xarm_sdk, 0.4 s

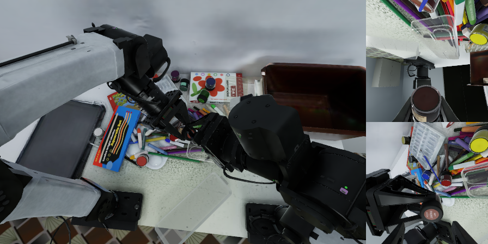R 168 -1 179, 39 65 -65, -33 -57 -76, 61. L 187 31 147, -39 -64 -67, 86 -51 -1, 33. Camera 50 2 557, 36 8 -93, 8 -100 -5
right.set_servo_cartesian([167.9, -1.2, 179.5, -130.9, -0.3, -30.4])
right.set_gripper_position(545)
left.set_servo_cartesian([186.7, 30.7, 147.5, -179.0, 48.2, 60.1])
left.set_gripper_position(294)

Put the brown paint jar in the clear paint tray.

right.set_servo_cartesian([177.1, 16.4, 156.8, -137.5, 0.8, -30.0])
right.set_gripper_position(542)
left.set_servo_cartesian([183.0, 28.8, 148.3, -178.6, 49.6, 60.4])
left.set_gripper_position(237)
